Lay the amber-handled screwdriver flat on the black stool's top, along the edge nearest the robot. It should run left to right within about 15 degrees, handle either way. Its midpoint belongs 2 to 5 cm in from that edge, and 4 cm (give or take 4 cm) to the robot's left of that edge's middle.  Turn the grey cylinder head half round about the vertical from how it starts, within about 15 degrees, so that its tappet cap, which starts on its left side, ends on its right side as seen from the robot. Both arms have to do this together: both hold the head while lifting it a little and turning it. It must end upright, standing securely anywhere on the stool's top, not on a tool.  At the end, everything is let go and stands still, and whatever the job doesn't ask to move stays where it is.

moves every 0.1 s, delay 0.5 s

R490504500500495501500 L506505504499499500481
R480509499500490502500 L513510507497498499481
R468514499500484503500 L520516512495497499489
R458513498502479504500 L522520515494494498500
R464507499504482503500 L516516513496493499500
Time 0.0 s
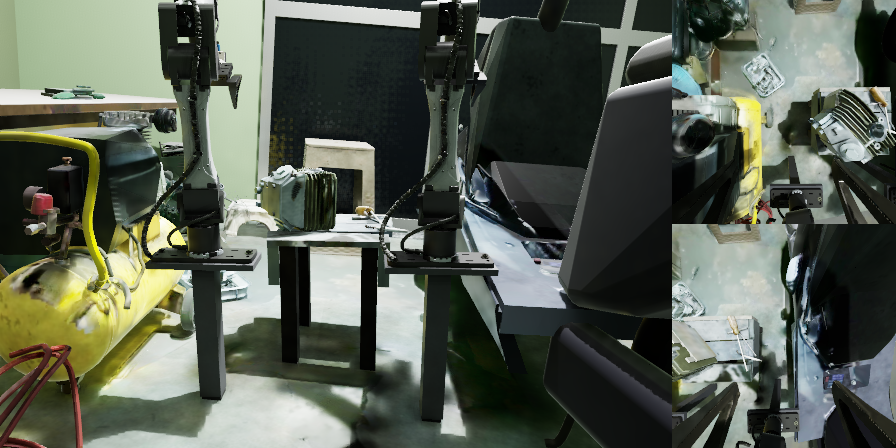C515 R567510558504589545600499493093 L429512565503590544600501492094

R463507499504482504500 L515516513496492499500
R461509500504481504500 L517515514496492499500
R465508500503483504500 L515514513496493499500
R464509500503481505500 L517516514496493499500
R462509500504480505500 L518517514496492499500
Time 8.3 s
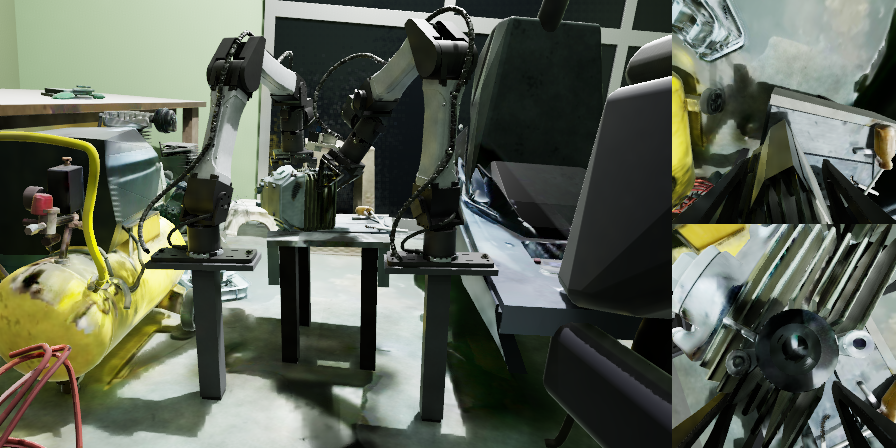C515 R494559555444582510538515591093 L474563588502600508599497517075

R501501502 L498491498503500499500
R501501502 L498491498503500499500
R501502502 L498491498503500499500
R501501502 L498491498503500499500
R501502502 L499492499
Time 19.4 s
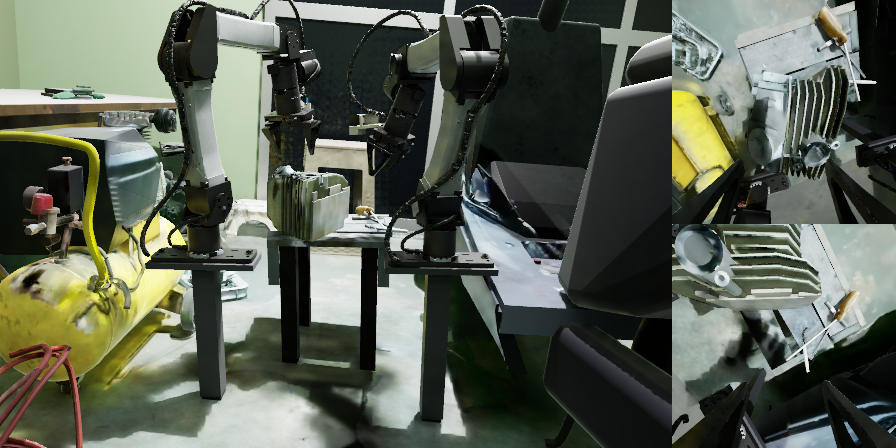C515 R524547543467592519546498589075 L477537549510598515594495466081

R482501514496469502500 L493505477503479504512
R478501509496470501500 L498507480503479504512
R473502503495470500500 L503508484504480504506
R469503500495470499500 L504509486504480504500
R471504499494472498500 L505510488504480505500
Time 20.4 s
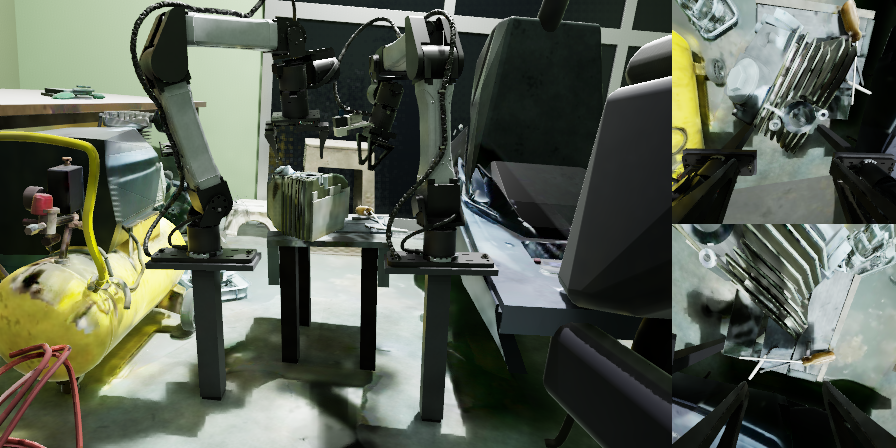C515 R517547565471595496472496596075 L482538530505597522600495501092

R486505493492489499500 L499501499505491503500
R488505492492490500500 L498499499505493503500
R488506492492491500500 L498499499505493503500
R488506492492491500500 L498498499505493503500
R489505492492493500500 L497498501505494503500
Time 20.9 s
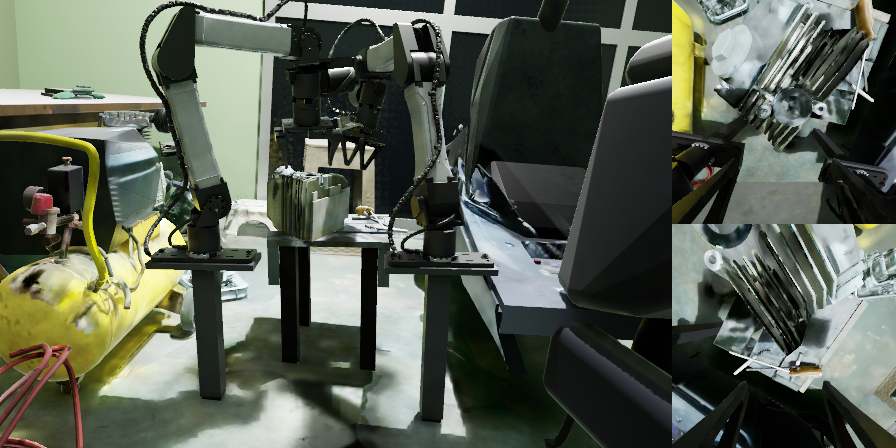C515 R511547567477597490451498587075 L486541527500597523599497516092

R490505491492495501500 L494498502504496503500
R493505489492497501500 L492497503504497504500
R494505489492498501500 L492497503504498504500
R493504490493499501500 L492497503504498504500
R493504490493499501500 L491497503504499504500
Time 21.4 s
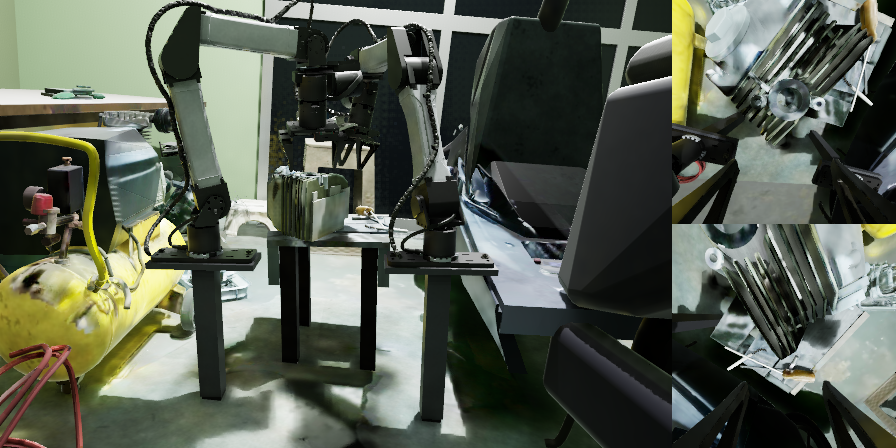C515 R508547569481597487441499581075 L489543525498597523597497522092

R493504491493499502500 L491497503504499504500
R492505491493499502500 L491497503504499504500
R492504491493499502500 L491497503504499504500
R492504491493500502500 L491497503504499504500
R493504490493500502500 L491497503504499504500
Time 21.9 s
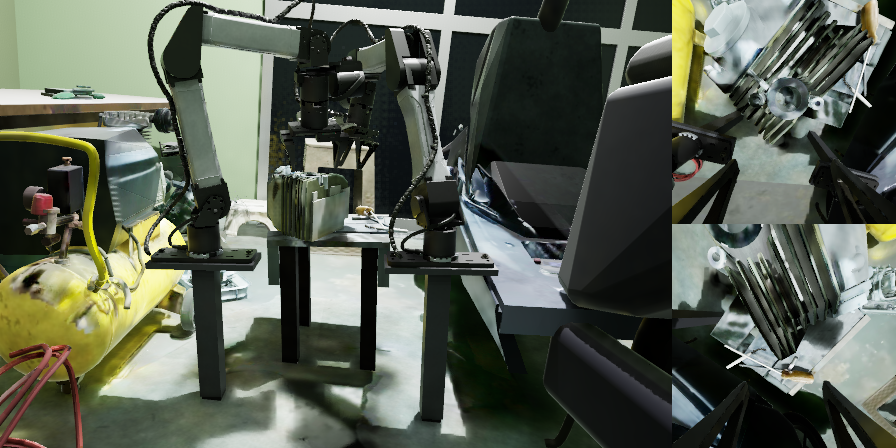C515 R508547569482597486439500580075 L490543525498597523597496524092

R492504491493500502500 L492497502504499503500
R492504491493500502500 L494498501503500502500
R493504491493500502500 L496498500
R492504491493500502500 L497499500
R492504491493500502500 L498499500
R492504491493500502500 L498499499
R492504491493500502500 L498499499
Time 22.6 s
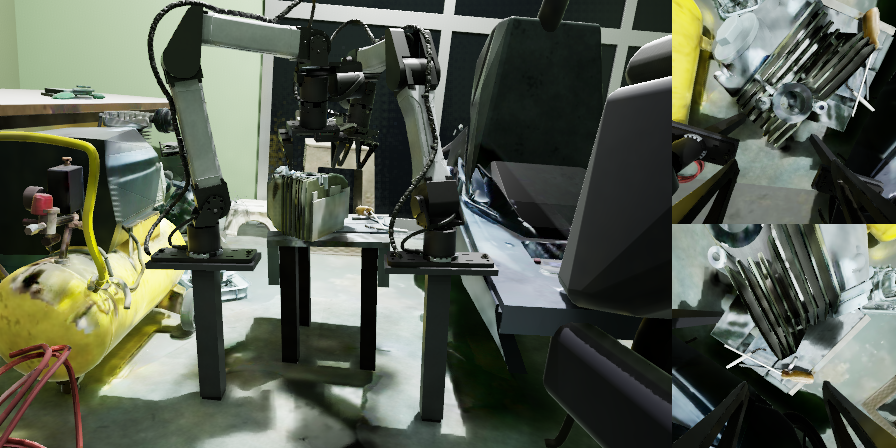C515 R508548569482597486439500579075 L488542525495596526597498525092

R492504491493500502500 L498499499
R493504491493500502500 L498499499
R494503493495500502500 L498499499
R496500495497500502500 L498499499
R497499497 L498499500
R497499497
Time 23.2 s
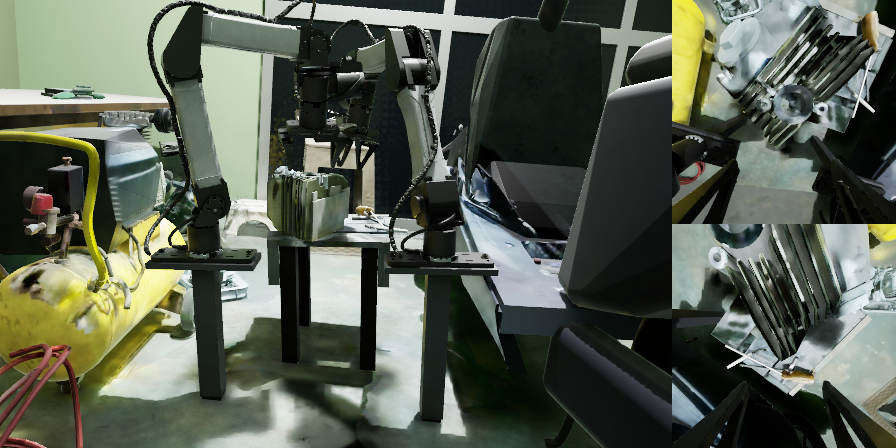C515 R508548568482597485439501579075 L488542526495596527597499525092

R497499497
R497499497
R497499498
R498500498
hold
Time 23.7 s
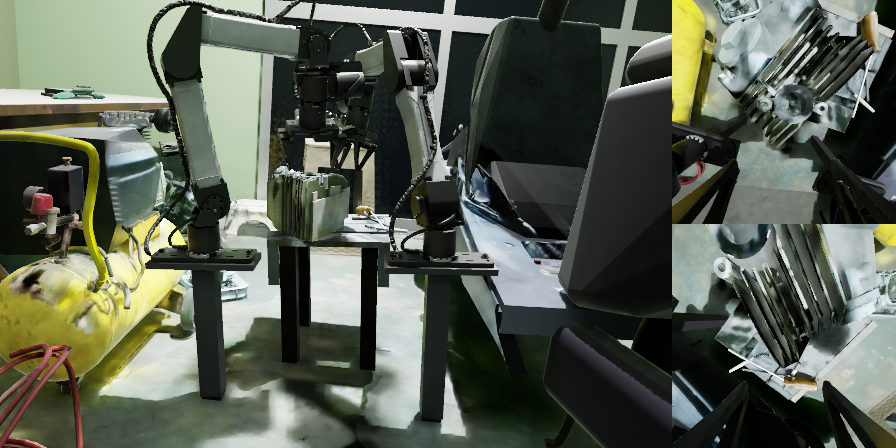C515 R507549567482596481439504579074 L488542526495596527597498525092

hold
hold
R500505499498502501500 L498509501
R500510498497503501500 L496517501
R500516498496504502500 L495526502
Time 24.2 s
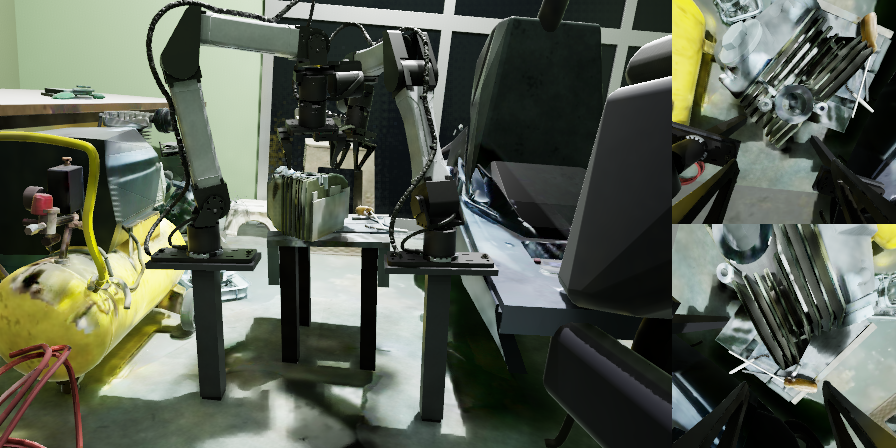C515 R506549566481596480438504579074 L488542526495596527597498525092

R501521498496505502500 L498529505
R500516501498505502500 L502520506
R499514503499505502500 L505517507502503500500
R500512505499505503500 L505515507504507503500
R501511505499504502500 L503513505503506503500
R501513504500503502500 L502514506504508506500
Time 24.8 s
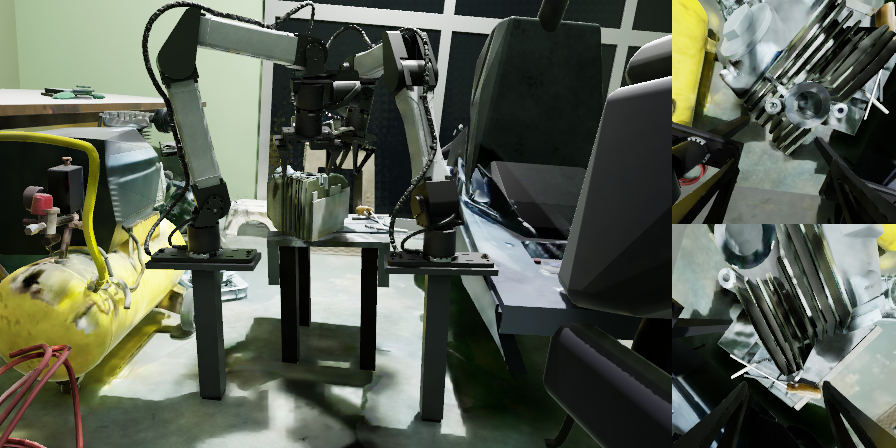C515 R506551565480595477439506579074 L485547525492596526597501525092

R499515503 L504514507505510507500
R499515502 L504516507505511508500
R498512503 L503515508504511509500
R497510503 L503512509505510509500
R498509502 L503510508504509508500
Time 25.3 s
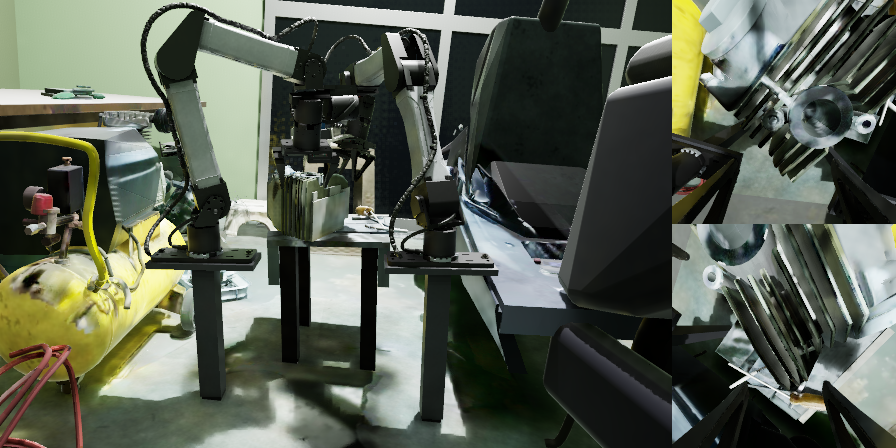C515 R505555564477594475442507581074 L483553526491595529598503522092

R498508502 L502509507503506506500
R498507501 L501509507502504503500
R497506501 L501509506501503502500
R497506501 L502509505
R498504501 L502507504
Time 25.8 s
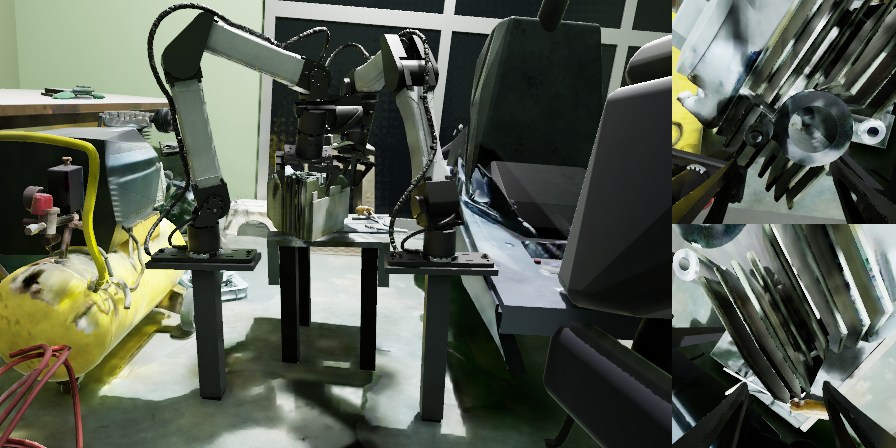C515 R505559564476594475442508581074 L483556528486593535599510511092

R499503501 L502506504
R499503501 L501506503
R499502501 L500506503
R499502501 L500506503
R499502501 L500506503
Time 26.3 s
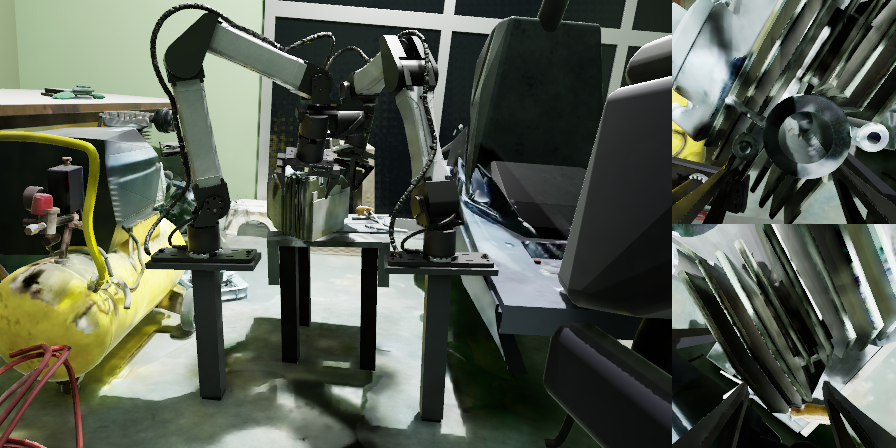C515 R505560564476594475443507582074 L484558530485592538599513507092

R499502501 L500506502
R499502501 L500506502
L500506502
L500506502
L500506502
L500505502
L501503502
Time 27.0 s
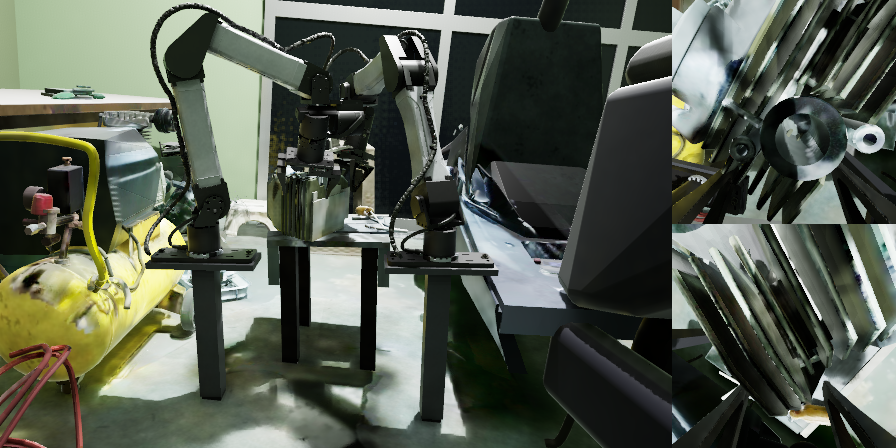C515 R505561564476594475443507582074 L484558530486592538599513506092

hold
hold
hold
R500498500
R500499500500500500460 L500500500500500500460
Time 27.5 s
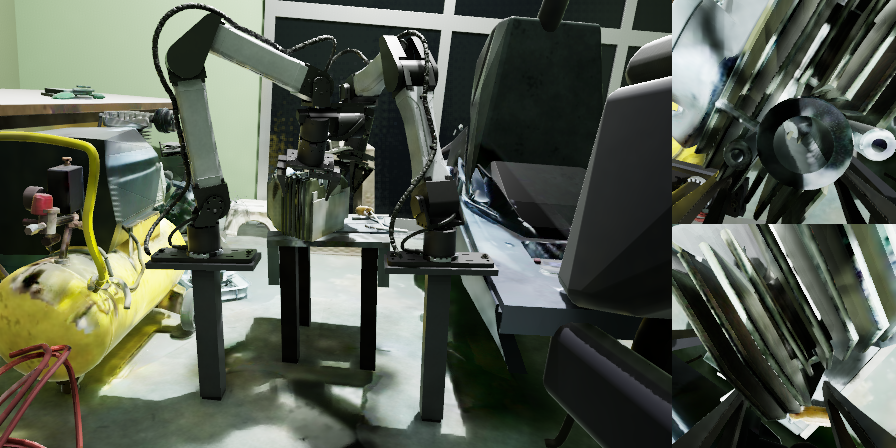C515 R504562564476594475444507582074 L484559530485591538599514506092

R500499500500500500460 L500501500500500500460
R500499500500500500460 L500501501500500500460
R502499498499500499463 L502501501500500499460
R502499498499500499463 L502501501500500499460
R502499498499500499463 L502500501500500499460
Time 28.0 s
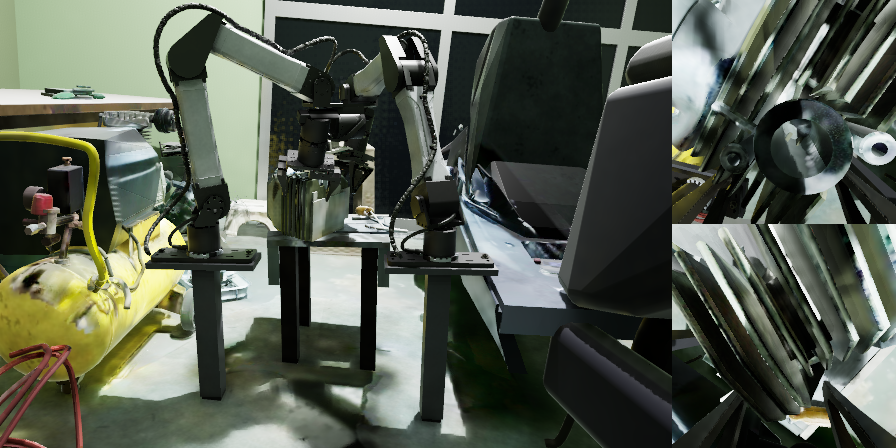C515 R504562564476594476444507582065 L484560530485591538599514506083

R502498498 L502500502
R502498498 L502499501
R497493499501501501490 L497496504503501501490
R493488501504502502490 L491492507505502503490
R485467504508505506490 L480474512510505506490
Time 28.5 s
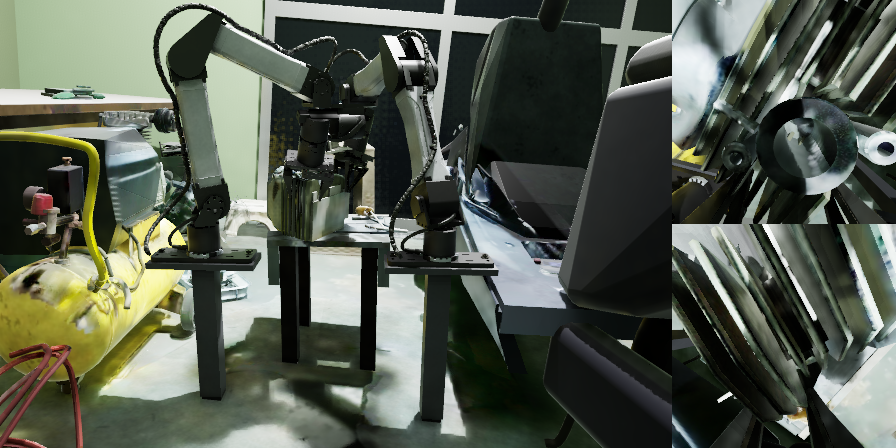C515 R504562565475594476444506582038 L483560530484591537599515506064

R477446507513508510490 L468456517514508510490
R479443506513512510490 L467452520514512510490
R484441506513516510490 L469451522515514510490
R491447506512521510490 L473458527516519509490
R496456506511525510490 L475465530516523509490
R497463504510528510490 L475471533516526509490
R498467505509530510490 L477473535516526508490
R498467506510530510490 L480473537516526508490
R498466507510530510490 L482472539516526507490
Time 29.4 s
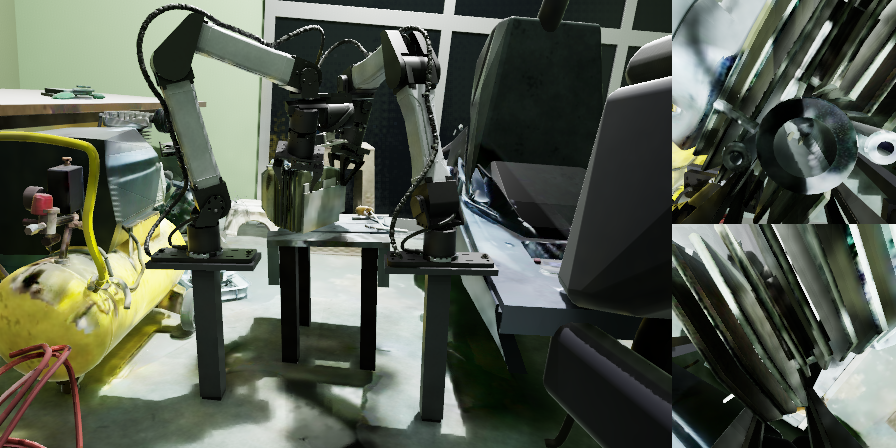C515 R502556564474595482449502586037 L478554531487591539599515498064

R497465509511530510490 L484471541517526507490
R497463512513530510490 L485469543518526506490
R495462514514530510490 L486467545519526506490
R495461516516531510490 L487465548520526505490
R494460519517532510490 L490463551521526504490
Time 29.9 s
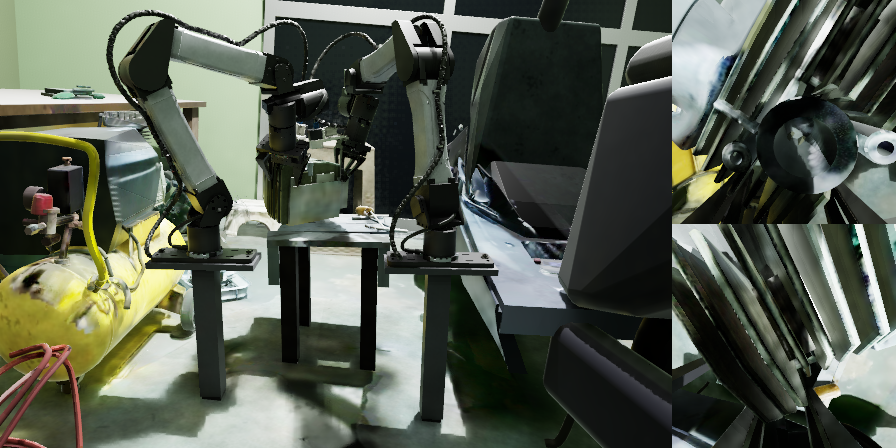C515 R503554561469595494477498597036 L471552537497590543593518468064

R494460521518532510490 L492462553523527504490
R494460523518533510490 L496460557524527503490
R494459526519534510490 L499457560525528502490
R494457528520535510490 L501453563526529502490
R494455533522527510490 L503450556527521501490
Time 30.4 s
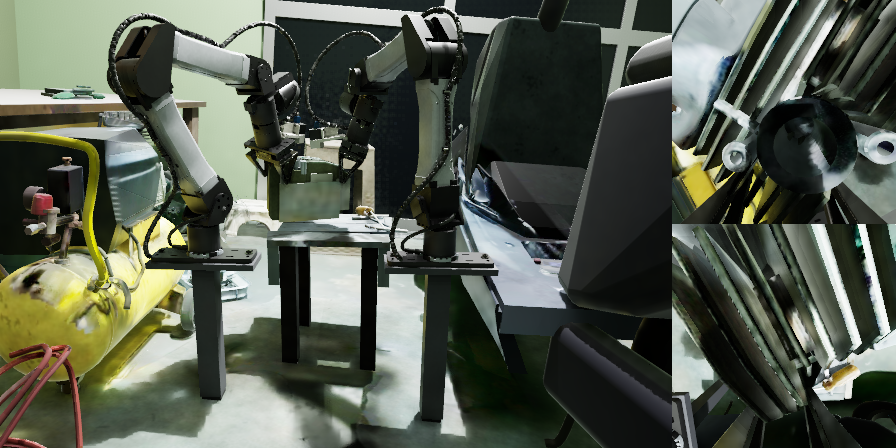C515 R504554557468595505509498600035 L465551545511591540578517439064

R493454535523528510490 L504447558529522500490
R494454536523522509490 L505447551529515499490
R492456536523526509490 L506448555528520499490
R494457537523521509490 L507448550528515498490
R493458536523526509490 L508448554528520498490
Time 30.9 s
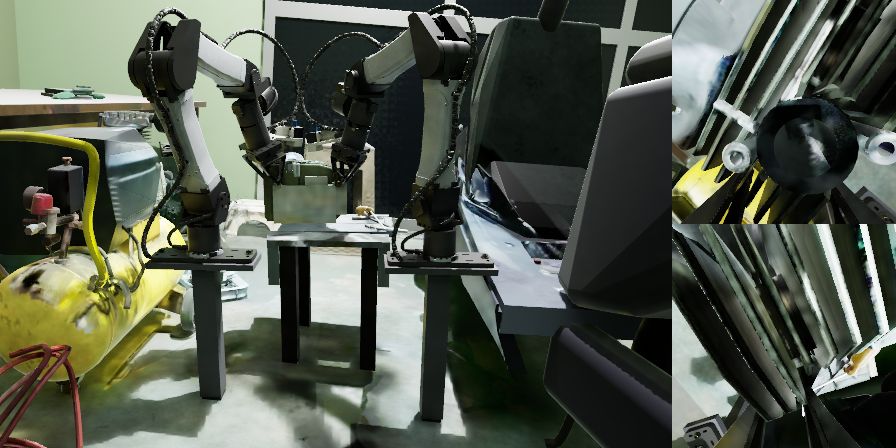C515 R502556552473596513539499592035 L462554553524592530555512417064

R495458537523521508490 L509448550528515497490
R494459536523526508490 L511447553527520496490
R496458538523521507490 L511447549528516495490
R494460537523526507490 L512447552527520495490
R493461536523528507490 L514448554526523494490
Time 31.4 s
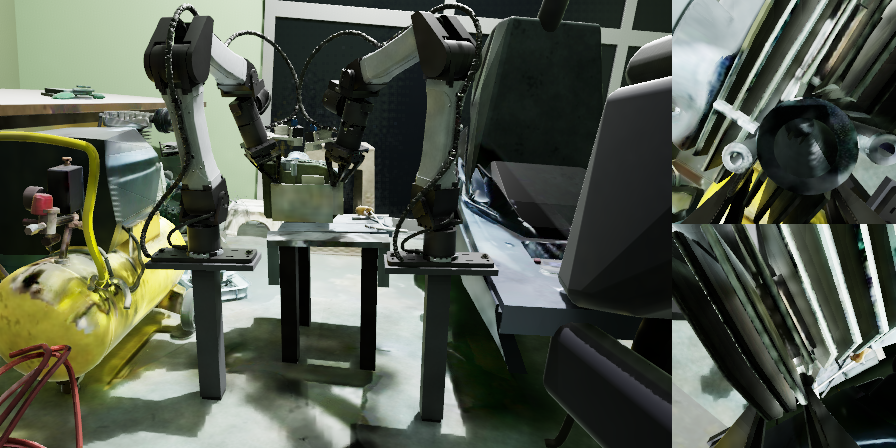C515 R501555551477596517555498584034 L461554559529592525539512409064

R494461537523525506490 L514448551526520494490
R494462537522527506490 L516449551525522492490
R492464537521529505490 L517450551524523492490
R490465536521532505490 L518451553522527492490
R489465538521534504490 L521452554522527490490
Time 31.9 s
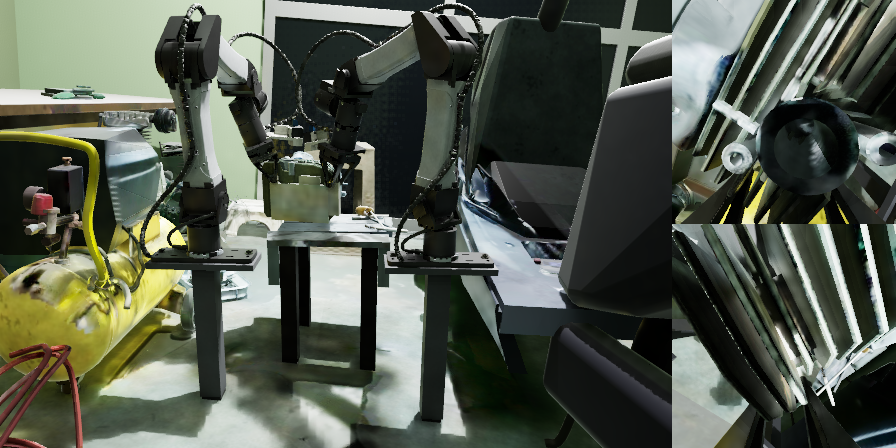C515 R498555549480596521568498573034 L460554564532593518522511403064

R490464539521535503490 L522451551521527489490
R491465538520534503490 L524452547520526487490
R493467537520533502490 L525454544519525487490
R497471536519528501490 L526458537518521486490
R500474534519525501490 L525462532516518485490
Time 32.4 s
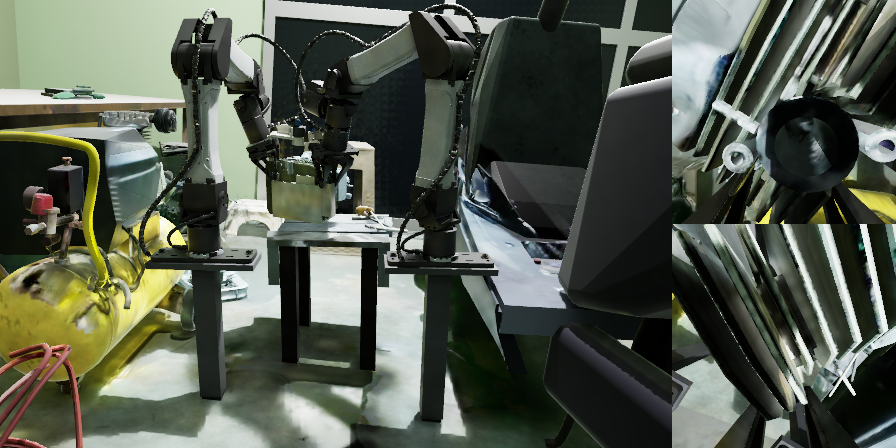C515 R495556548485595526585499553034 L462554573534594508495510401062

R504476533519519500490 L524465526516512484490
R507478533519516500490 L523466523516508484490
R507480532519513500490 L521469520516504484490
R507484530518511500490 L520473519515503484490
R505490524514510501490 L517482513512502486490
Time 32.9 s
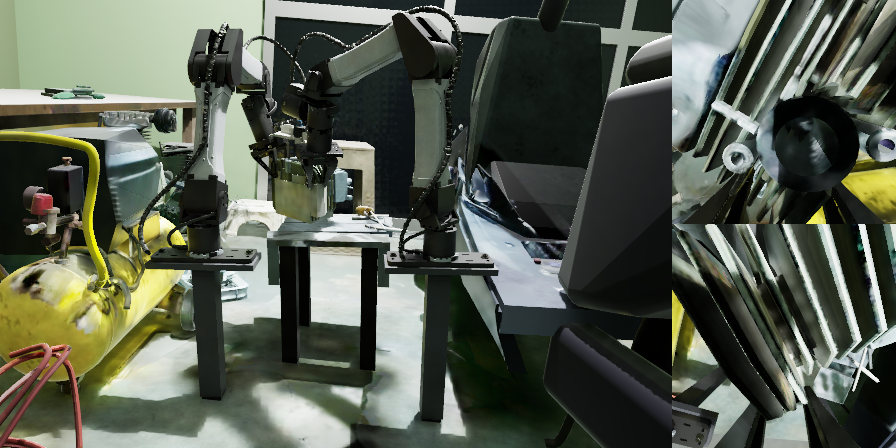C515 R488557550493595530596499527034 L464554583534594498467510406062

R503491520512510502490 L515485509509501487490
R503488520512510503490 L515483509509501488490
R502491517509510504490 L514488506507500489490
R501493514507509505490 L512491503504500490490
R500495512506509505490 L512494501503499490490
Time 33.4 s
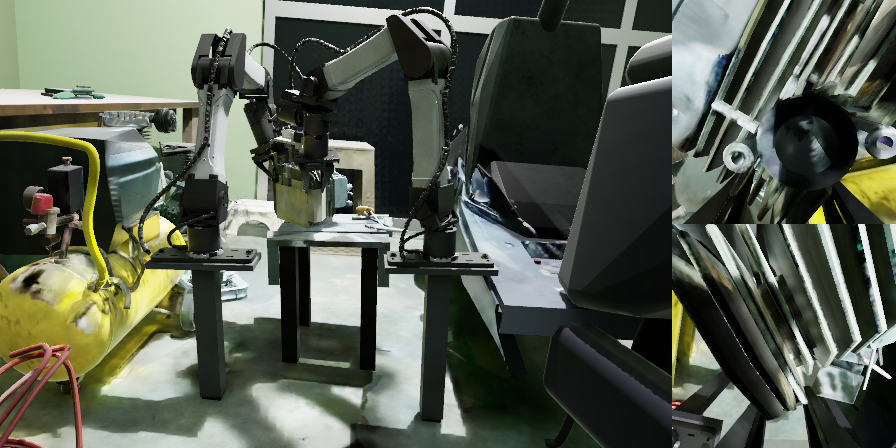C515 R487560550494595530597499522034 L464558584534594495461509408062

R500495511505509505490 L511496500502499491490
R499495509504509506540 L510498499501499492533
R499496507503509506540 L509499499499499492533
R498496505502508507540 L507501497498499493528
R497497504502505506512 L508500495497499493500
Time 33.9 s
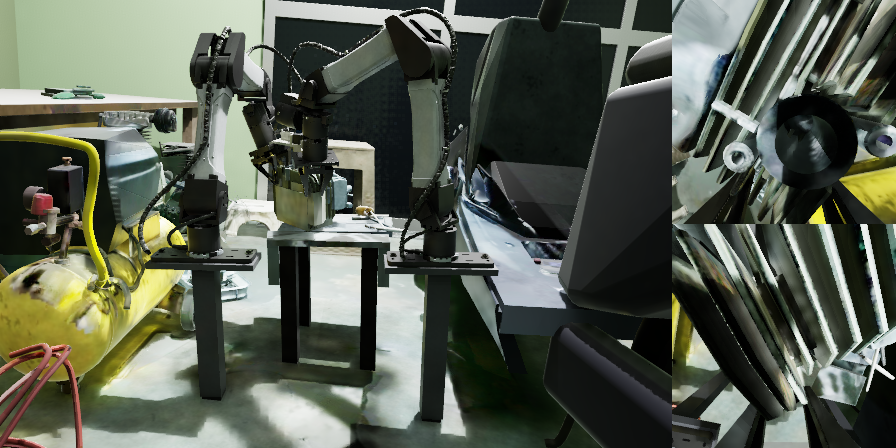C515 R487561549495595531597498523034 L464559583535594496460511409061

R496496504502503505506 L507501493496499493500
R496495506503502504500 L508499495497499493500
R496494508504502504500 L509498496498499493500
R497494510505502503500 L510497497498500493500
R497494510505502503500 L511496497498500493500
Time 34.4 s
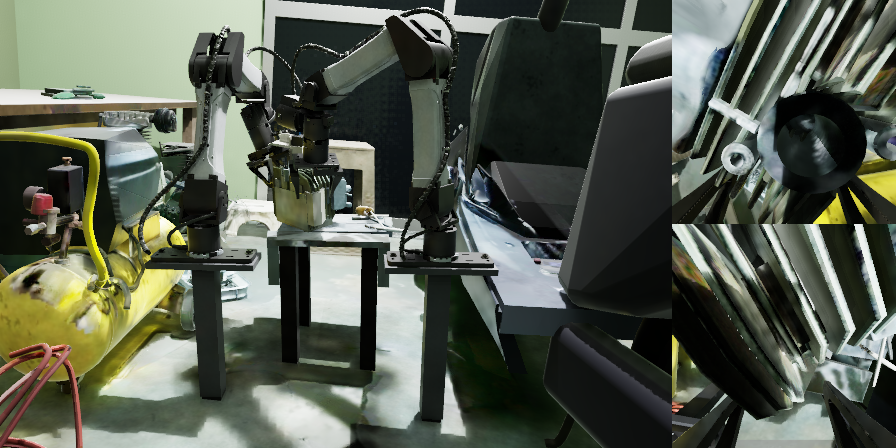C515 R487562547494596529598500517078 L463560583536593498461512409092

R497493511506502503500 L511495498499500493500
R497493511506501502500 L511495498499500493500
R498493511506501502500 L511495498498500493500
R498493511506502502500 L511495498498500493500
R498493512506502502500 L511495498499500493500
